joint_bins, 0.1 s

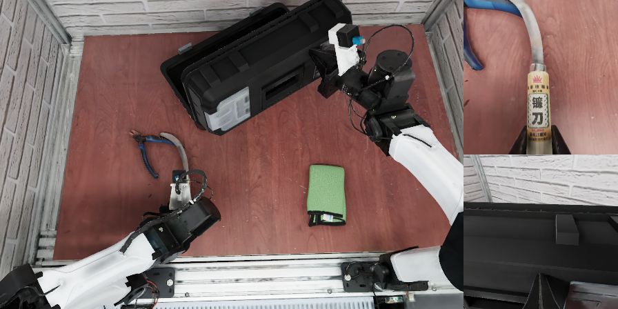R joints 13 89 61 17 -26 -5, 461 -132 283, 77 61 -19, 62 -79 -2, 0. L joints -55 65 24 -26 -31 -49, 192 177 47, 60 2 -80, 1 -100 -2, 23. Camera 10 50 915, 33 1 -94, -3 -100 -2

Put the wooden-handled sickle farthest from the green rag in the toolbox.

128 128 128 128 128 128 0 128 129 128 129 128 128 0
